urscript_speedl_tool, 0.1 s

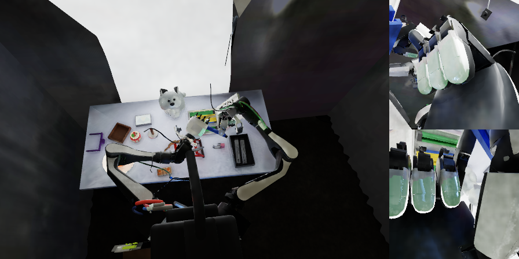R 124 1065 563, -64 55 -53, -1 -70 -71, 20, tips 30 89 68, 35 45 74, 15 70 -3, 30 67 -19, 44 66 -31. L 32 1029 585, 34 75 58, 43 -66 61, 46, tips 6 -109 87, 5 -39 90, 16 -80 19, 36 -79 13, 54 -79 7. Camera 1281, -1 88 48, 100 1 0

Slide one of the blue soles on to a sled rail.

speedl(in_tool([0.000, 0.000, 0.000, 0.00, 0.00, 0.00]), a=5) # right
rq_move(255) # right
set_thumb([0.000, 0.000, 0.000]) # right
set_index([0.000, 0.000, 0.000]) # right
set_middle([0.000, 0.000, 0.000]) # right
set_ring([0.000, 0.000, 0.000]) # right
set_little([0.000, 0.000, 0.000]) # right
speedl(in_tool([0.000, -0.001, 0.036, 0.00, 0.00, 0.00]), a=5) # left
rq_move(145) # left
set_thumb([0.000, 0.000, 0.000]) # left
set_index([0.000, 0.000, 0.000]) # left
set_middle([0.000, 0.000, 0.000]) # left
set_ring([0.000, 0.000, 0.000]) # left
set_little([0.000, 0.000, 0.000]) # left
